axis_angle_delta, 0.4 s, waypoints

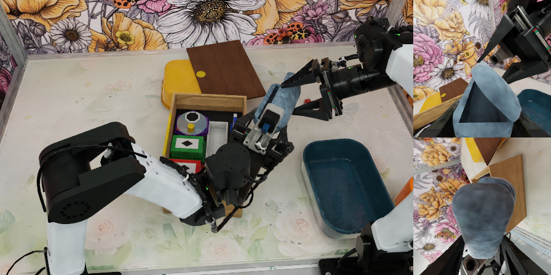R 292 -162 247, 14 87 -48, -41 -39 -83, 61. L 258 -113 219, 86 -51 6, -50 -85 -19, 63. Camera -240 47 813, 61 -4 -79, -6 -100 0

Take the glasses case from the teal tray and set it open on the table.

right position: 0.0 -0.2 1.0; rotation: 0.86 -0.50 -0.12 9.8; gripper: 2.0
left position: 0.0 0.2 -0.2; rotation: -0.89 0.38 0.23 14.8; gripper: 2.2
